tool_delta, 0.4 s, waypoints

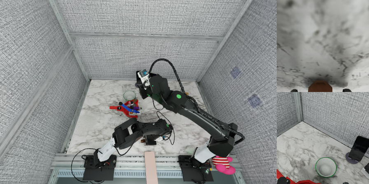R 24 492 439, -51 38 77, 81 -9 58, 23. L 70 864 230, -38 92 -4, 11 0 -99, 48. Camera 882, 2 79 62, 100 -2 0

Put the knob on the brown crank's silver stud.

R500500500499500500501 L500500502499500499501
